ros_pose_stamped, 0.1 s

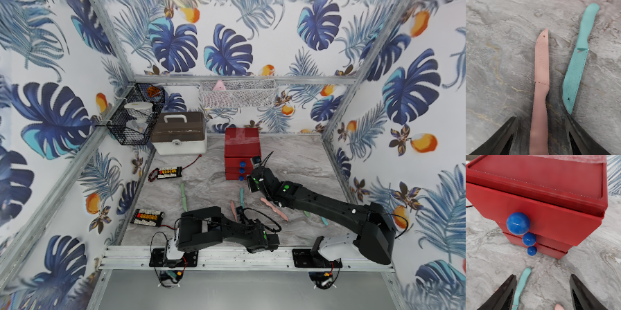R 305 -42 185, 78 23 -58, 31 -95 4, 57. L 139 24 14, 64 24 -73, 33 -94 -2, 56. Camera -127 56 862, 63 0 -77, 0 -100 0
right_pose: {position: {x: 0.3049, y: -0.0423, z: 0.1853}, orientation: {x: -0.876, y: -0.149, z: -0.456, w: 0.056}}
right_gripper: {position: 0.0571}
left_pose: {position: {x: 0.1386, y: 0.0238, z: 0.0140}, orientation: {x: -0.918, y: -0.150, z: -0.361, w: 0.070}}
left_gripper: {position: 0.0561}

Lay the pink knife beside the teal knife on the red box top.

right_pose: {position: {x: 0.3011, y: -0.0881, z: 0.1682}, orientation: {x: -0.884, y: -0.119, z: -0.451, w: 0.043}}
right_gripper: {position: 0.0573}
left_pose: {position: {x: 0.1387, y: 0.0256, z: 0.0052}, orientation: {x: -0.920, y: -0.156, z: -0.352, w: 0.069}}
left_gripper: {position: 0.0164}
